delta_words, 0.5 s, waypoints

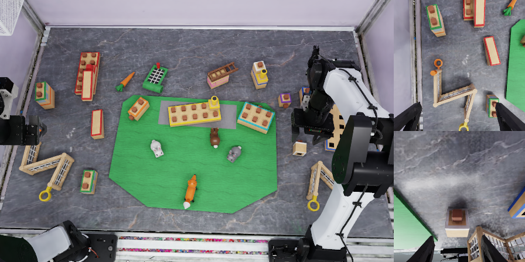R 292 812 301, -5 94 -33, 99 0 -16, 56. L -436 667 280, 2 91 40, 100 -1 -2, 92. Camera 863, -2 93 38, 100 2 0

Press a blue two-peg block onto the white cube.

R left 1 down 18 near 4 ccw 1 open 1 L right 0
